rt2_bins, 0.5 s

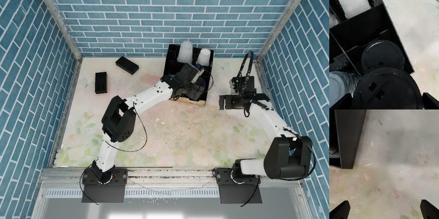R 334 -289 122, 48 2 -87, 5 -100 0, 94. L 402 -103 161, 51 -45 -73, -66 -75 0, 91. Camera -139 46 936, 47 -1 -88, 0 -100 1

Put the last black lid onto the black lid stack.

0 128 128 128 128 128 128 0 146 115 118 135 134 127 17
